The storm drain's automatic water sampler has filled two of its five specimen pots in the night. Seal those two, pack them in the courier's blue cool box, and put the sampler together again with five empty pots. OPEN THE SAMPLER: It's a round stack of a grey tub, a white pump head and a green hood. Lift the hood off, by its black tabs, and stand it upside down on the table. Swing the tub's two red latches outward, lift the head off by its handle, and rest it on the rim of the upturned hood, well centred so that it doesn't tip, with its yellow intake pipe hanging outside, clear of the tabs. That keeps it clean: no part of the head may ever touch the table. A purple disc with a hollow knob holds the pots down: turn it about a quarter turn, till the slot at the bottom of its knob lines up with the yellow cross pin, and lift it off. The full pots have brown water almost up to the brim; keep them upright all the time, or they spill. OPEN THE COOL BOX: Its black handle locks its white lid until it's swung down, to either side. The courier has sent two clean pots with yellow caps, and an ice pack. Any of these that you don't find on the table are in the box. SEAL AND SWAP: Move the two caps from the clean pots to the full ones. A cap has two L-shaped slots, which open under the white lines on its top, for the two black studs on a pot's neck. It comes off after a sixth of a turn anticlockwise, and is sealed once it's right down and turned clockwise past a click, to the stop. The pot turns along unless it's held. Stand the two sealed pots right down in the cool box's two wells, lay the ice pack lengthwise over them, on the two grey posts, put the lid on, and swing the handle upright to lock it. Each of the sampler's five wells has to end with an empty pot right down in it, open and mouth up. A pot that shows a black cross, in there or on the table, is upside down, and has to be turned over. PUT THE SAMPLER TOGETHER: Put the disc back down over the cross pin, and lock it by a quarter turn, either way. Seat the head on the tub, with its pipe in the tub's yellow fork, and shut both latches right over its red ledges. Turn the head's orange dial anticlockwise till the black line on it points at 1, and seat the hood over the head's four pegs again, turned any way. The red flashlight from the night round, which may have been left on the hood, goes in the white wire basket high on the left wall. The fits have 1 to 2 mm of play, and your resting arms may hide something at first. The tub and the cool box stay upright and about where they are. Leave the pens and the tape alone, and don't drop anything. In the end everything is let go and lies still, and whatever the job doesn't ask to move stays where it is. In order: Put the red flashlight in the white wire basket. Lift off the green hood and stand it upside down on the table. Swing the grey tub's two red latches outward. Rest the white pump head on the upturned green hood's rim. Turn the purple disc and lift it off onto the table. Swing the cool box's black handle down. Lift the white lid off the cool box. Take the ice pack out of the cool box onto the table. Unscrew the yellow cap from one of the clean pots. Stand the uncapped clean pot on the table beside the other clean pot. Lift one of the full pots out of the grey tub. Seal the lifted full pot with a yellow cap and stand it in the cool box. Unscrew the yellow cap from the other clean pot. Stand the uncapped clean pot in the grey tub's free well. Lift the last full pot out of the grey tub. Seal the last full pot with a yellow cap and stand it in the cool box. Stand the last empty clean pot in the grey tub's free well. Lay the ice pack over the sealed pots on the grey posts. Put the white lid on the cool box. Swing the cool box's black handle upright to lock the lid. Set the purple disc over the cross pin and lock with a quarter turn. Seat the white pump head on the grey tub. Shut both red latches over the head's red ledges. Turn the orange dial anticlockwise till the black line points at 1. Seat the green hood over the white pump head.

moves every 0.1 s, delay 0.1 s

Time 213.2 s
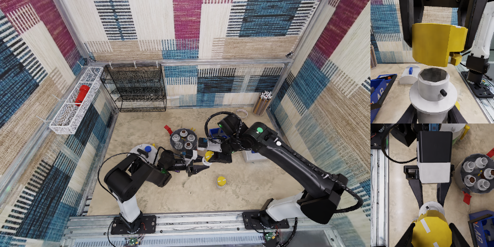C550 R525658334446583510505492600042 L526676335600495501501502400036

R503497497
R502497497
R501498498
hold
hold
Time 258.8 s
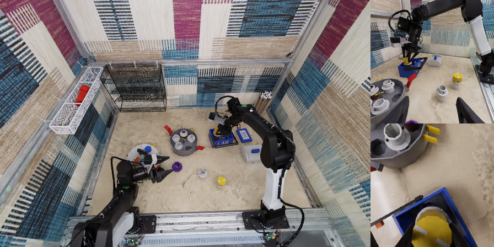C550 R547695395454587518534498594042 L483671333595501532532501405063

R500502496
R501502498
hold
hold
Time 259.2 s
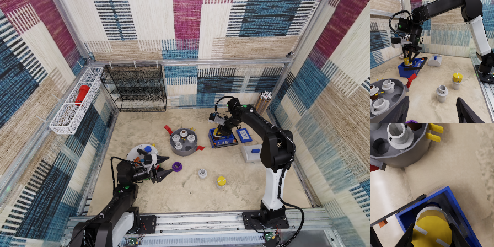C550 R547695393454587517534500594042 L483671333595501532532501405063

hold
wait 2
R500504501499500500490
R500509500498500500490
R500513500497500499490
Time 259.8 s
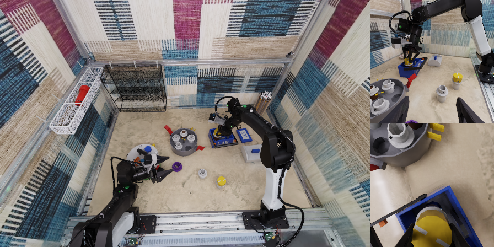C550 R547696393454587516534501594042 L483671333595501532532501405063

R500515499496500499490
R499514499497500499490
R500513499497500499490
R500516501500500500490
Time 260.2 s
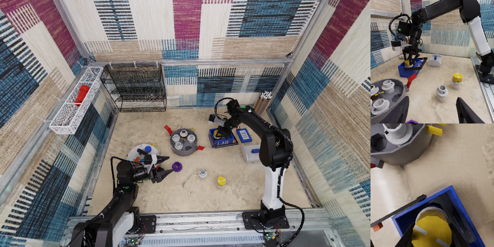C550 R547699393454588514534503594042 L483671333595501532532501405063

R501518503503501500490
R501518502503504500490
R502518502502507497490
R502519503500512496490
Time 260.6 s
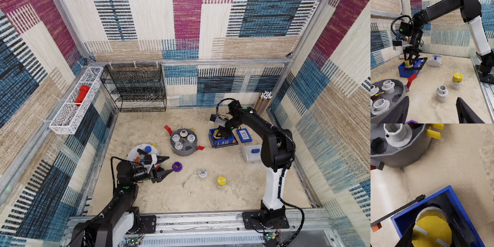C550 R547699394451585516535502594042 L483671333595501532532501405063

R501513503500516496490
R500505502500517497490
R502505501500516496490
R503505501500512496490
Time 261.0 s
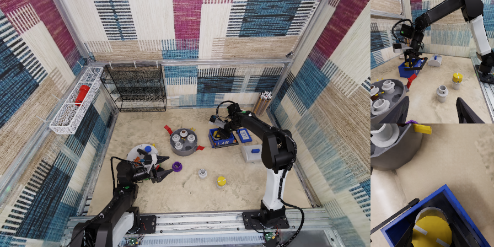C550 R547702394452585522545503589042 L483671333595501532532501405063

R503505501500509496490
R503505501500506496490
R503505500500505495490
R503505500501504495490
